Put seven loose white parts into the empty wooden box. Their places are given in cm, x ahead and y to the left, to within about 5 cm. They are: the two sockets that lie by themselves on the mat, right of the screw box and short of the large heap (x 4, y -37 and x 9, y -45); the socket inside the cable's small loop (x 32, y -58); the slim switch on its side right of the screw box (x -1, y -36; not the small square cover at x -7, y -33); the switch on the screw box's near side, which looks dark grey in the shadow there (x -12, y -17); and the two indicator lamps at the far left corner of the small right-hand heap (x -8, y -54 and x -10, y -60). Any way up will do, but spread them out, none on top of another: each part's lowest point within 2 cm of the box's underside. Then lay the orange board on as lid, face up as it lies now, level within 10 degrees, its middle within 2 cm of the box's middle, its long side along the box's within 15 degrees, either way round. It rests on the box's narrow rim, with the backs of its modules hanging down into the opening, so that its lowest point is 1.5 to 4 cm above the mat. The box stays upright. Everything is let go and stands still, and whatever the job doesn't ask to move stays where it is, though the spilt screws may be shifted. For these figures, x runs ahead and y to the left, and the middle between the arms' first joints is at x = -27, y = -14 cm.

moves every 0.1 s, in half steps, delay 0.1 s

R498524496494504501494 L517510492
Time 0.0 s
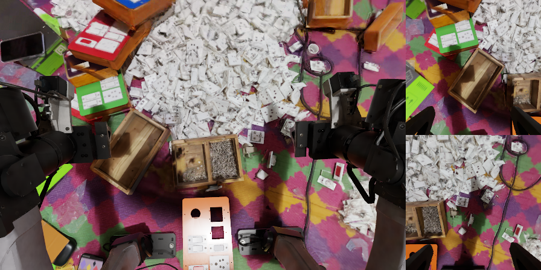C575 R556619286497589545600499507092 L435617283495587548600502507092

R499550494488508503494 L534520483
R499574490482514502485 L553528473498500500500
R497580490482516502488 L560522466
R495576491484518502494 L558520464506492503500
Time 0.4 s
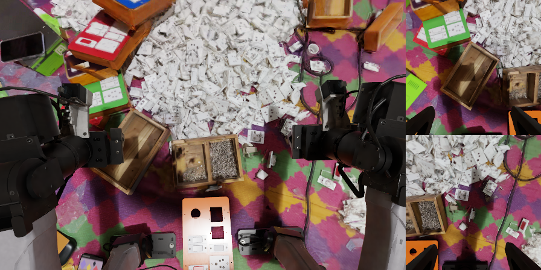C575 R556629284497593536600502504078 L443622280499589545600500502092

R496550496492516501500 L537514474506488501500
R498550496492516499488 L532516477504486500500
R498558496490518499488 L538520480504484500500
R497576492484520500493 L551528471502486502500
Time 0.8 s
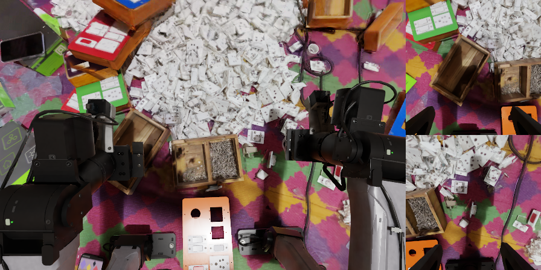C575 R555640283499596526600502497067 L452626275499590544600500501092

R497558494488516501500 L537518476504486502500
R498560498490516499490 L530516477506484501494
R498570500488516499490 L532520477506482501494
R496588496482516498495 L545528470506486501500
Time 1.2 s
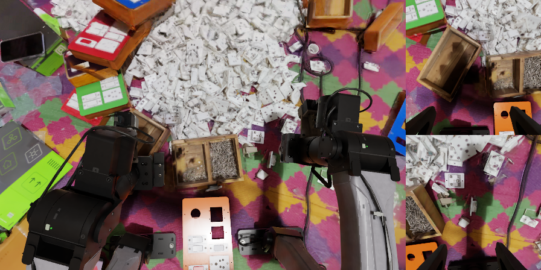C575 R555650281500598519599502490056 L461631271499591542600501501088

R498570498486514499500 L532518479506486501500
R498568500490512497495 L530518481506482501500
R498572502494510497495 L534520481506480501500
R498586498492510497500 L547530473506484501500
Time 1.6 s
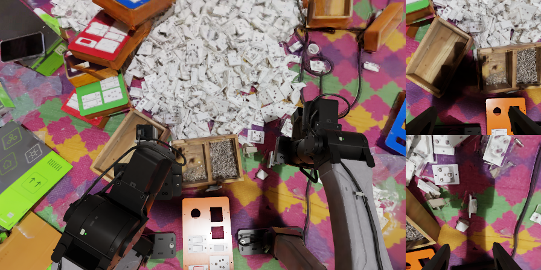C575 R555662279501599511599501484051 L470636266499591541600501501087

R498570500494508499500 L530522481506484501500
R499554506498506498500 L530522483506482501500
R499544510 L538526484506482501500
R499550506 L553536475504484502500
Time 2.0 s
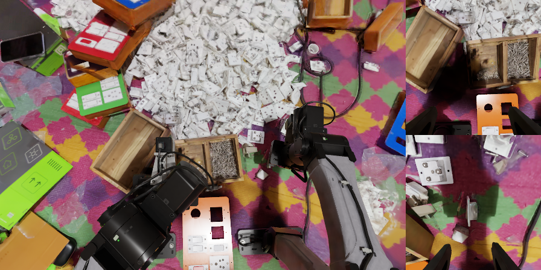C575 R555673279502600508598500481049 L479641261500591541600500501087

R498540500 L557542474502484502495
R498522500 L555540475502482502495
R498508502 L553538477504482500500
R498506500 L552542479504482502500
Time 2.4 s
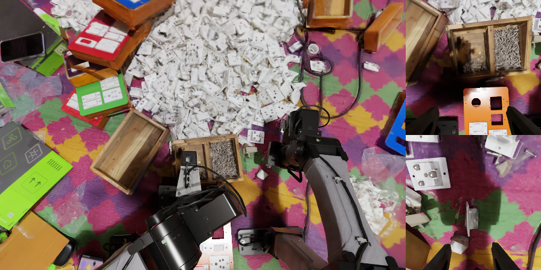C575 R555678279502600509598500481049 L491647255499592539600501501082

R498506496 L550548479506484503500
R499506494494502499500 L548552481506484503500
R499506492494502499500 L538560486506486501500
R499504492 L527558495506486501500
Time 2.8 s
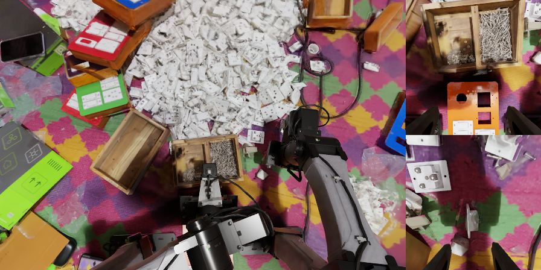C575 R555678280502600509598500480049 L501656249498593537600501503082

R499500494 L516554500508488501500
R498500496 L512544501508490501500
L510536503508492501500
L501522506508494503500
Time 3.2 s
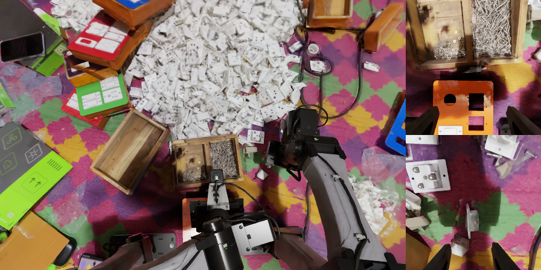C575 R554679280503600508598499480049 L506664247498593537600499506082

L497520508508494505500
L491520507508496505500
L487522505507496507500
L485522505507496509500
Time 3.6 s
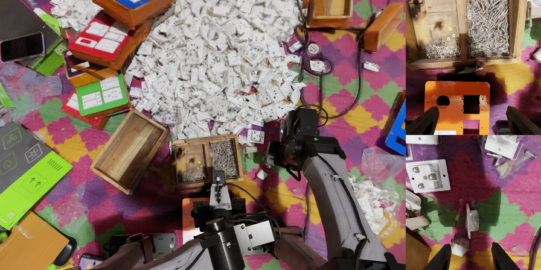C575 R554679280503600508598499480049 L507668247500593537600497507082

L489520507507496509500
L489520507507498509500
L487518507507498509500
L485512507507498507500
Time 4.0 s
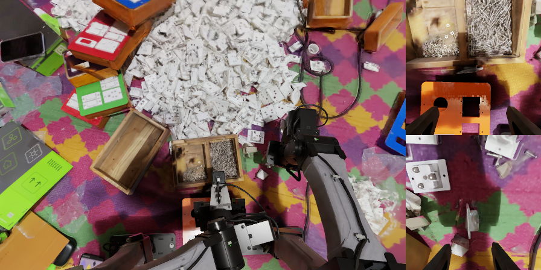C575 R554679280503600508598499480049 L508671247500593537600498507082

L485508507507498507500
L483504506507496509500
L483502506505496509500
L483502506507498509500
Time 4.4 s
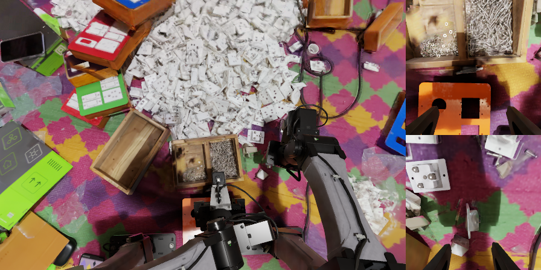C575 R554679280503600508598499480049 L508672247500593537600497507082

L483502506505498509500
L483502506505498509500
L486502503503498508500
L488502501501498506500
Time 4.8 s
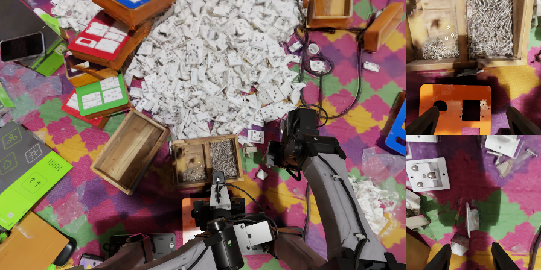C575 R554679279502600508598499480049 L508671248499592540600498508082

L488502499
L490502497
L492502497
L496500498
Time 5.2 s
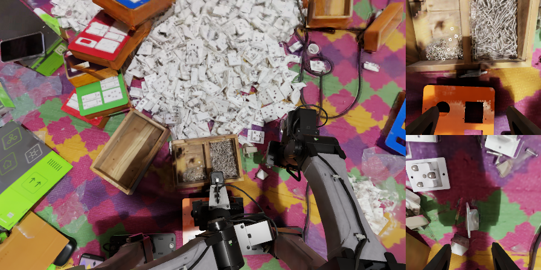C575 R554679279502600508598499480049 L506672248496592540600500509082

L500498500
hold
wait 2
R502520502 L501514506500498500495
R502540504 L501532514500494500495
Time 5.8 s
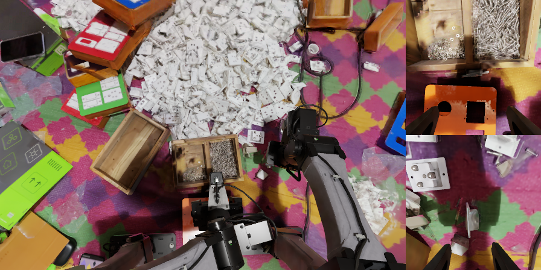C575 R554679279502600507598499480049 L506672248496592540600501509081

R502552504 L500554522500492500500
R501556508 L505566533500490496500
R502534516508500499500 L513546529503492492500
R504530522510500499500 L519534526503496490500
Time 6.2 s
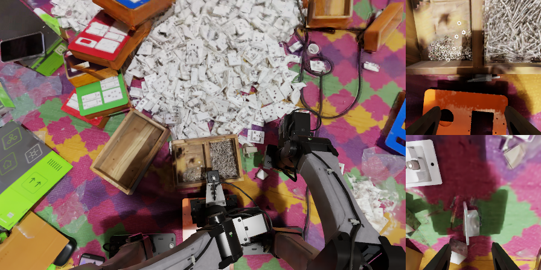C575 R554686277502600502598498480049 L503680250490592538599505513078

R504530522510500499500 L524528525503500488500
R504538517508500499500 L517534526503500492500
R503540514508500499500 L514538525503502494500
R503528514508500499500 L516526520503504494500
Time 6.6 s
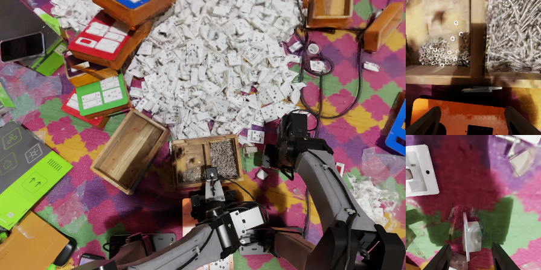C575 R554690278502600503598499480049 L503685252491592539599503515078

R505516515508500499500 L516524520503504492500
R504508517510500499500 L516520520503504492500
R503506512508500499500 L512524519501504494500
R503506508506500499500 L512520517
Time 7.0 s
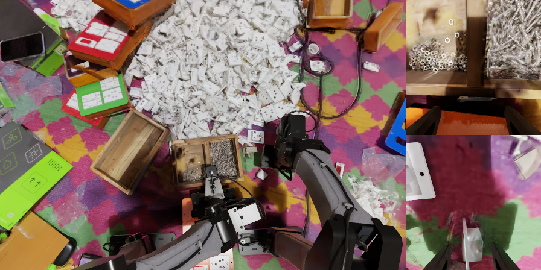C575 R554692279502600504598499480049 L503688254492592539599502515078

R503506506 L513518515
R503504506 L513518515
R503502506 L511522513
R502500504 L511522513
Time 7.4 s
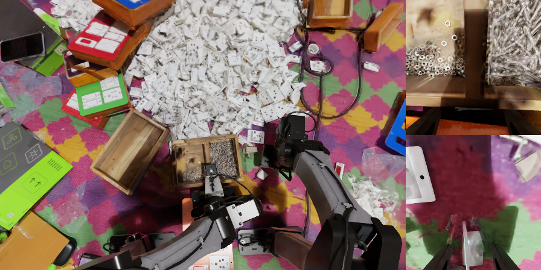C575 R554693280502600506598499480049 L503690255492592540599502515078

L513516511
L513510509
L513506507
L511506507
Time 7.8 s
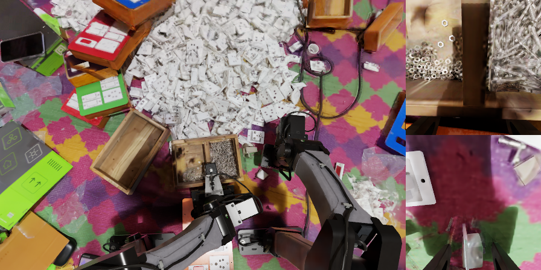C575 R554693280503600507598499480049 L503692256492591540599502515078

L511506507
L511506507
L510506505
L506504501
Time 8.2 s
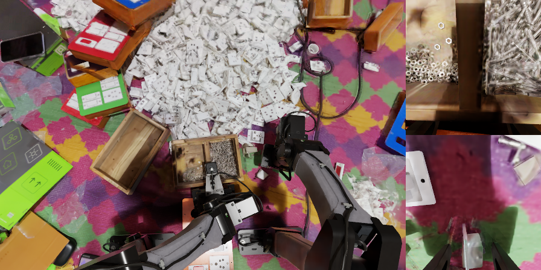C575 R554693280503600507598499480049 L504692257493591540599501514078

L504502498
L502502496
L502502496
hold
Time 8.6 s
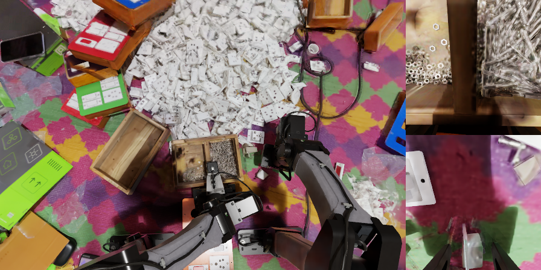C575 R554693280503600507598499480049 L505693257494591540599500513078

hold
hold
hold
R500500500500500500460 L498500500500500502460
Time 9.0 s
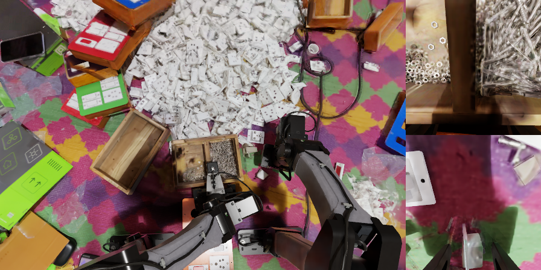C575 R554693280503600507598499480049 L505693257495592540599500513078

R500500500502500500460 L498500500500500502460
R502500500500500500471 L500500500500500500460
R500500500500500502475 L500500500500500500460
R500500500500500502475 L498500500500500500460
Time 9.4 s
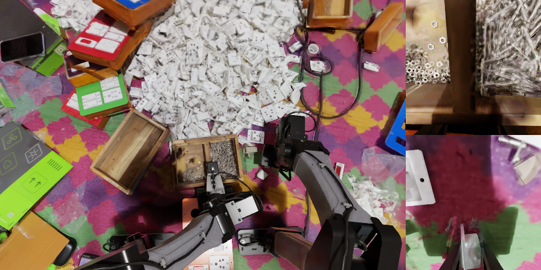C575 R554693280503600507598499480026 L505693257495592539599500513056

R498500502500498500475 L500500500500500500460
R498474502 L500488496
R498450502 L499476494
R502426504 L501464490
R501404506 L499450486
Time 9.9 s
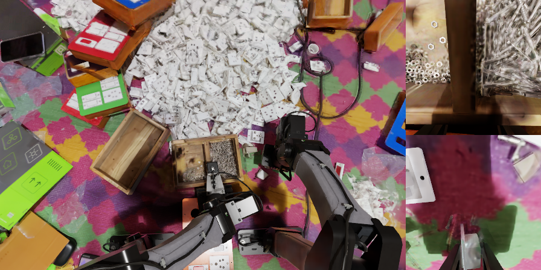C575 R554691280503600506598499480026 L505693257494592539599501513056

R502424502 L503434486
R499454492 L511426487
R500478484 L511428489503498494490
R499484488 L507440491
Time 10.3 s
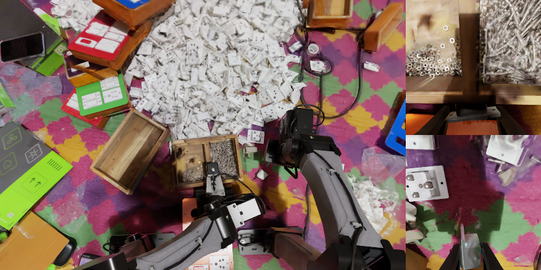C575 R555682281503600509598499480026 L504687255493592539599502512056

R500482496 L503448490
R500482498 L503452492
R500482502 L505452492505496494490
R500486504 L507452495505496494490
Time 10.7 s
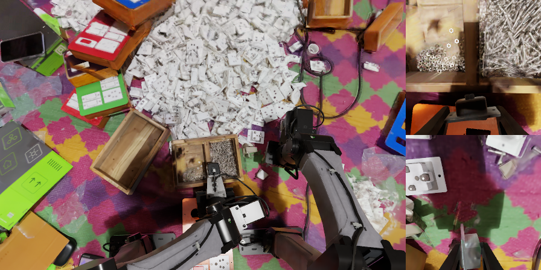C575 R555682280503600506598498480026 L504683254492592538599504512056

R500490504 L509452495505498494490
R500496502 L508450497505498492490
L506454497505498492490
L506460499505498492490
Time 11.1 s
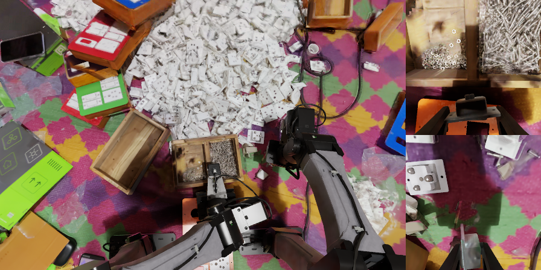C575 R555680280503600507598499480026 L504680253491592538599504513056

L508466499505498492490
L508470499505498492490
L510470501505498492490
L510470501505498492490
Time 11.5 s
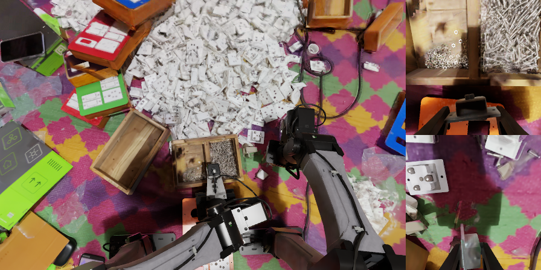C575 R555680280503600507598499480026 L504679253491592538599504513056

L508474501505498492490
L504484500
L498494502
L500498502
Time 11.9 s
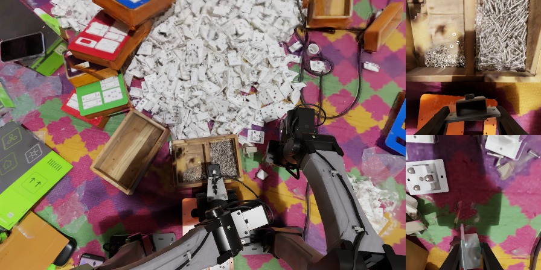C575 R555680280503600507598499480026 L505676253495592539599500513056

hold
hold
hold
hold
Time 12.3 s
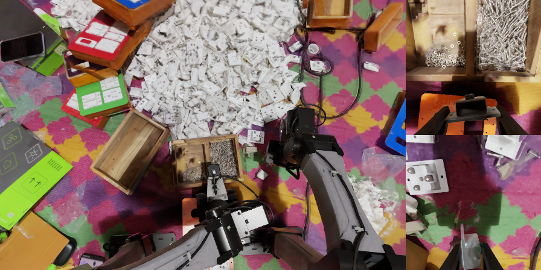C575 R555680280503600507598499480026 L505675253494592539599500514056

hold
L478490514500492502490
L455480524500486500490
L432472531498480500490
L418466538498476500490
L412472533496478502490
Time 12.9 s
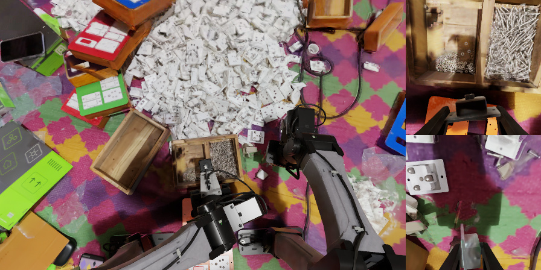C575 R555680280503600507598499480026 L500672257493592539597498523056

L430486521493486505490
L430494519491488505490
L426498521491488505490
L415498526492484503490
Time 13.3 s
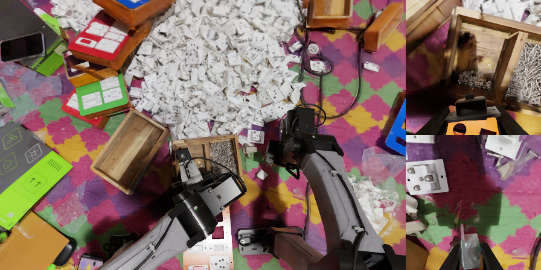C575 R555680280503600507598499480026 L488667263487591538593498535056

L432502515490490501490
L435508511490492501490
L432516513488490501490
L424518518488486499490
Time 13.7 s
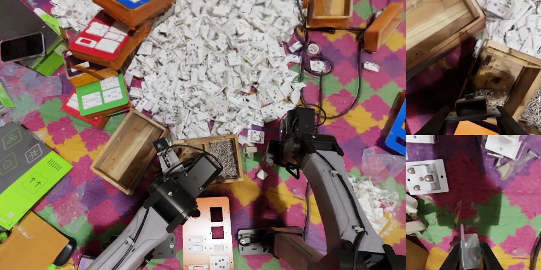C575 R555680280503600507598499480026 L476665269482591537588498547056

L440520512488492499490
L444520514490494497490
L444520520492492495490
L431520529494486495490
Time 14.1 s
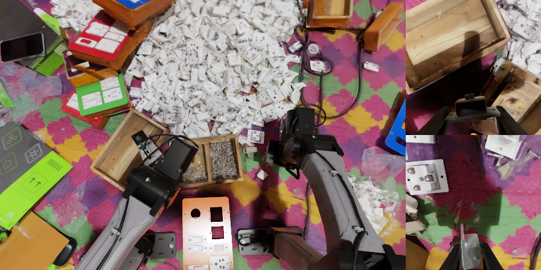C575 R555680280503600507598499480026 L464665273476592532582502557056

L449520525497492494490
L455524532497494494490
L452528537499492494490
L439532544499488494490
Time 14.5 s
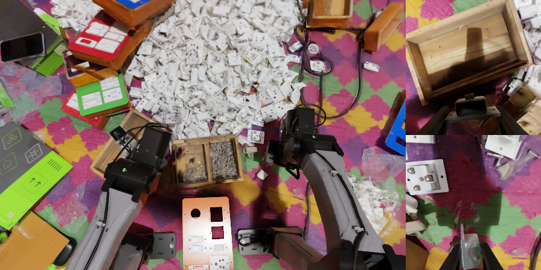C575 R555680280503600507598499480026 L452665276472592528575503566056

L454526542501492494490
L455528546503492492490
L453530551507490493490
L440534558509486493490
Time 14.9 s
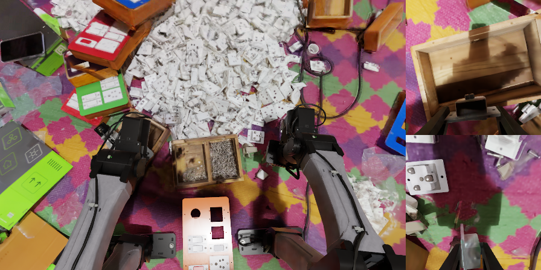C575 R555680280503600507598499480026 L441669279468592522568506574056

L454528554509492495490
L465542553511496495490
L471552551511498493490
L473556544509500493490
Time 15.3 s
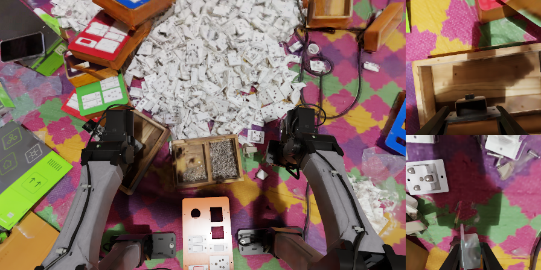C575 R555680280503600507598499480026 L432674284465592520561505579056

L483564530507502493490
L494564521505506492490
L498564516503506492490
L499558514503506492490
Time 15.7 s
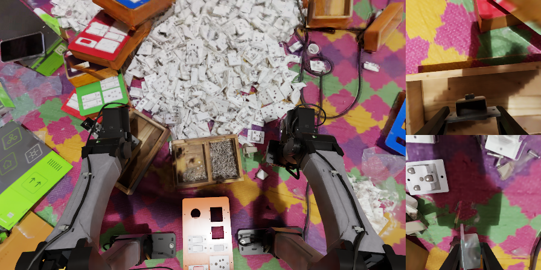C575 R555680280503600507598499480026 L429680287465591521559504581056

L499552512503506492490
L501546510503506492490
L501544508503506492490
L501544506501506492490
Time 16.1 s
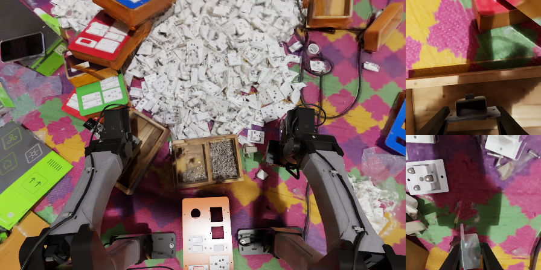C575 R555680280503600507598499480026 L428684289465591522559503581056

L502546504501506492490
L502546502499506492490
L504540500499506492490
L504534500499504492490
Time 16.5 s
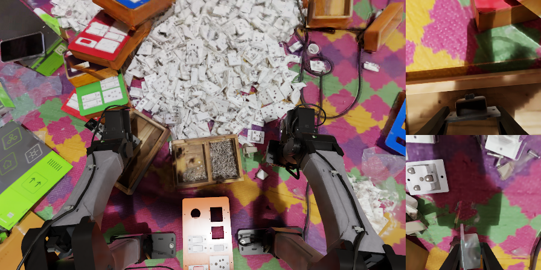C575 R555680280503600507598499480026 L427687289465591523559503581056

L504528500501504492490
L504528498499504492490
L504528496499504492490
L506528497499504492490
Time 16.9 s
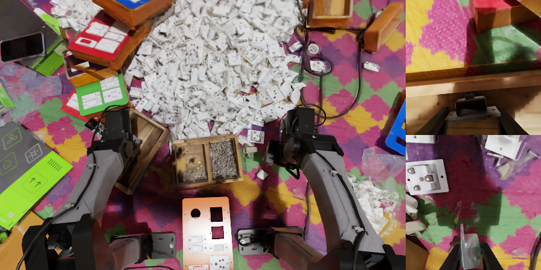C575 R555680280503600507598499480026 L427688290465591523559502581056

L506524497499504494490
L506514501
L502504504
hold
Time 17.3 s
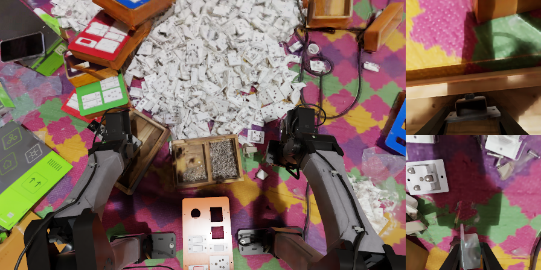C575 R555680280503600507598499480026 L428691289468592523560501580056

hold
hold
L500502496
hold
hold
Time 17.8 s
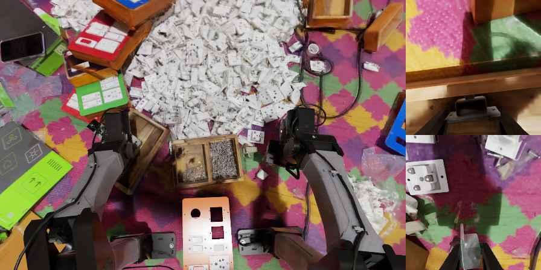C575 R555680280503600507598499480026 L428691290468592524561500580056

hold
hold
R482484498502502502490 L500500498500500500514
R464468496502504504490 L500500498500500500509
R442452494504506504490 L500500500500500500508
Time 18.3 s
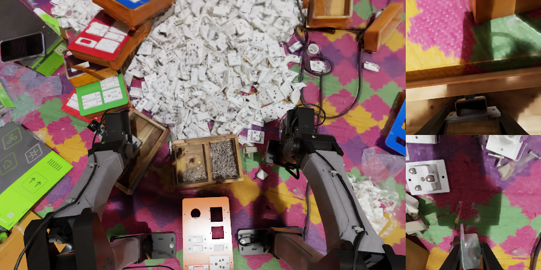C575 R554680281503600508598499481026 L428691289468592523561501580061

R431442485499512506490
R428442477497516506490
R451460471491516505490
R447470467491518505490 L500482502
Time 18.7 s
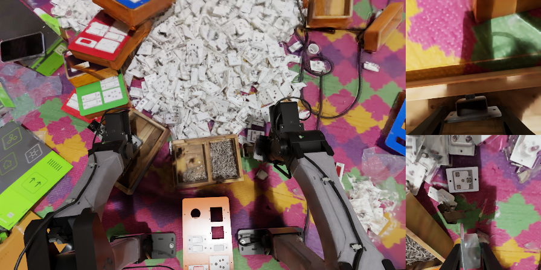C575 R542671283501599513598502482026 L428691289468592523561501580065

R439474466489518505490 L500464500
R423470468493518507490 L500448502
R444476474493518505490 L499446506
R446488474493520505490 L499420510
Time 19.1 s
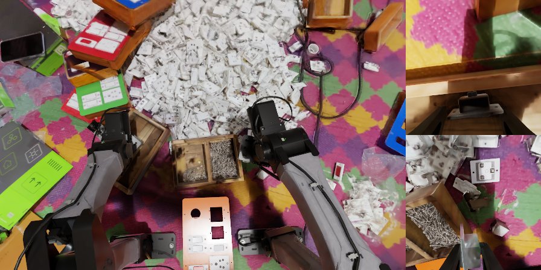C575 R531666281498599513598504480026 L428690289469592522561502580065

R441494472492520503490 L497402506
R422498472492516503490 L498386502
R440500478492516503490 L498402500
R444508482490520501490 L484414480500498500500
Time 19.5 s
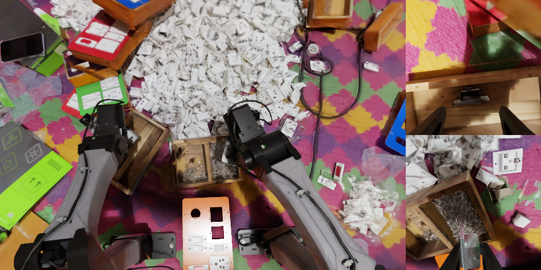C575 R519663279495599515597508478026 L428678291468592525561500580065

R440512482490520501490 L468422461
R421512482492518501490 L456414453496494500500
R441512484492516501490 L469422467
R445512490494518499490 L469426465
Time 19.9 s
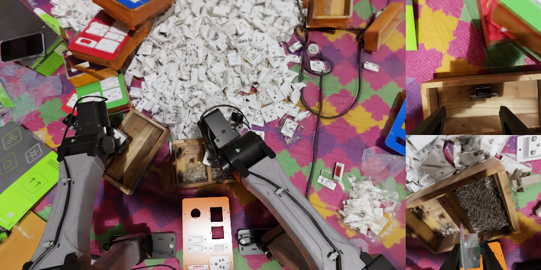C575 R508663277493599513596510475026 L422669287467592521557501582065

R438512494496520502490 L464434454500500500500
R422512494498518502490 L451430445500498500500
R438512494498516500490 L462434458
R440512498498518500490 L464440458504502500500
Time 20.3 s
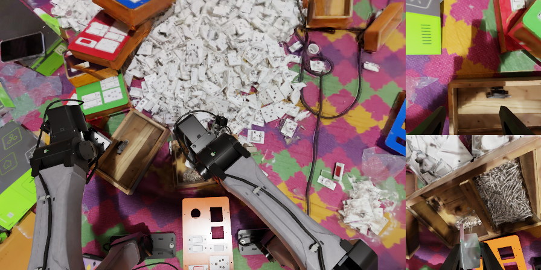C575 R497664275491599512595512471026 L414662280466592519554503584065

R436512502500518500490 L465446452504502500500
R422512500500518500490 L454446441504500500500
R438514500500516498490 L464448454
R439516502500516498490 L466450454506502501500
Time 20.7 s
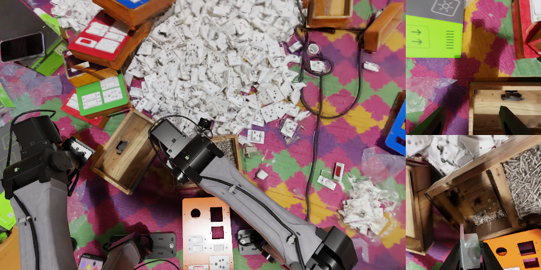C575 R485663273489599512594514468026 L406658271465592517550503586065

R437518504502518498490 L465452452506504501500
R423518502502516500490 L456452441506502501500
R440520500500514498490 L466454454508504503500
R440524500500516498490 L468454459508506503500
